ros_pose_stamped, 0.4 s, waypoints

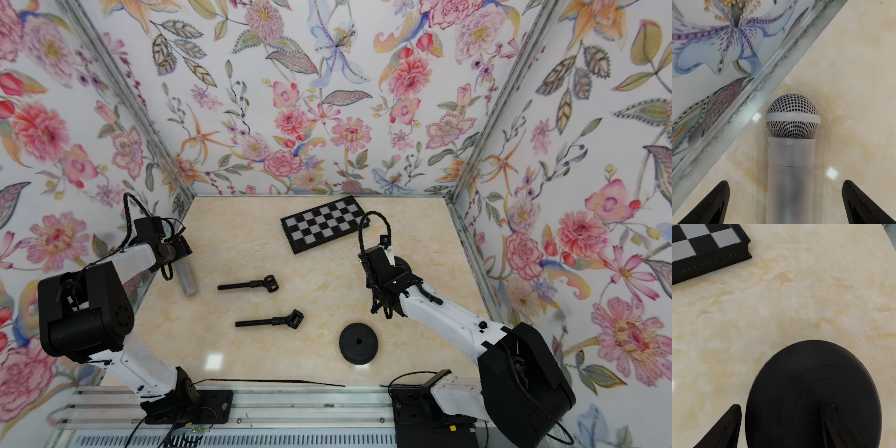R 332 -211 109, 68 -19 -70, -14 -98 13, 51. L 418 494 69, 50 37 -79, 59 -81 -1, 80. Camera -56 -59 796, 64 0 -77, 0 -100 0
right_pose: {position: {x: 0.3318, y: -0.2110, z: 0.1094}, orientation: {x: 0.922, y: -0.038, z: 0.375, w: 0.087}}
right_gripper: {position: 0.0514}
left_pose: {position: {x: 0.4176, y: 0.4940, z: 0.0686}, orientation: {x: -0.899, y: -0.291, z: -0.311, w: 0.104}}
left_gripper: {position: 0.0805}

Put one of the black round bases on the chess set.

right_pose: {position: {x: 0.4239, y: -0.0811, z: 0.1324}, orientation: {x: 0.913, y: 0.161, z: 0.373, w: 0.050}}
right_gripper: {position: 0.0358}
left_pose: {position: {x: 0.4174, y: 0.4941, z: 0.0688}, orientation: {x: -0.899, y: -0.290, z: -0.310, w: 0.104}}
left_gripper: {position: 0.0801}
